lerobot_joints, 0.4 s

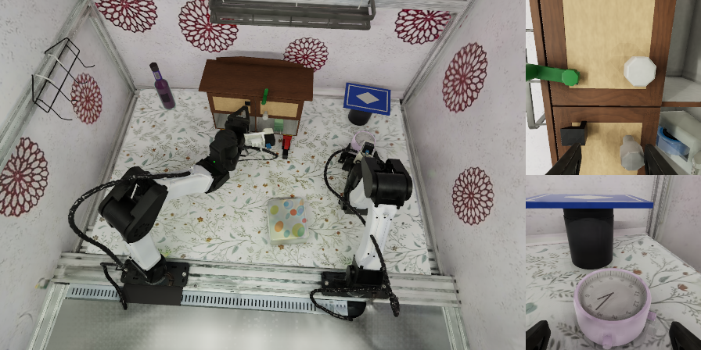R joints -2 130 37 84 15 2, 465 -365 43, 95 -29 -12, -30 -96 0, 93. L joints -36 103 55 44 -25 88, 452 58 226, 98 -20 -4, -4 0 -100, 50. Camera -122 -21 935, 46 1 -89, 5 -100 1
{"right_j1.pos": -2.4, "right_j2.pos": 130.5, "right_j3.pos": 36.6, "right_j4.pos": 84.1, "right_j5.pos": 14.9, "right_j6.pos": 2.5, "right_grip.pos": 100, "left_j1.pos": -35.6, "left_j2.pos": 102.9, "left_j3.pos": 55.2, "left_j4.pos": 44.3, "left_j5.pos": -25.1, "left_j6.pos": 88.1, "left_grip.pos": 53}

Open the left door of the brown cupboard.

{"right_j1.pos": -2.4, "right_j2.pos": 130.5, "right_j3.pos": 36.6, "right_j4.pos": 84.1, "right_j5.pos": 14.9, "right_j6.pos": 2.5, "right_grip.pos": 100, "left_j1.pos": -34.7, "left_j2.pos": 105.2, "left_j3.pos": 55.8, "left_j4.pos": 44.6, "left_j5.pos": -24.7, "left_j6.pos": 88.4, "left_grip.pos": 48}
